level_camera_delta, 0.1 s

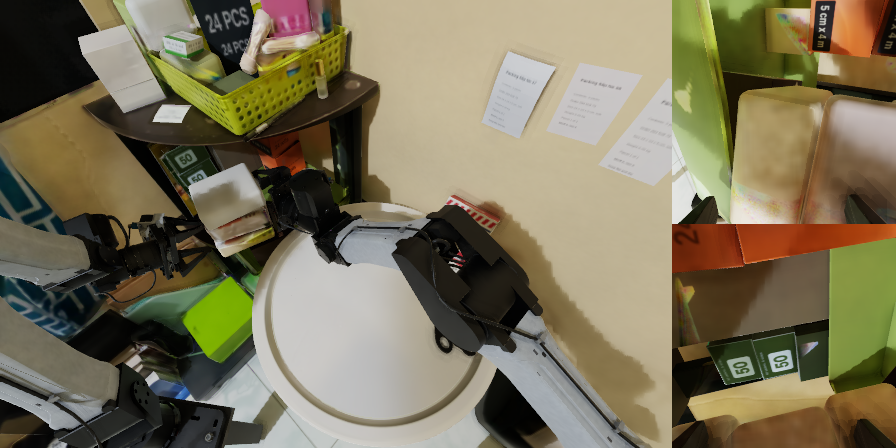R -196 483 443, -76 15 63, 3 98 -20, 82. L -322 520 346, 71 37 59, 26 -93 27, 72. Camera 567, -6 81 58, 100 7 0

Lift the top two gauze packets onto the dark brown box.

R493506493498497499499 L499496503502500501499
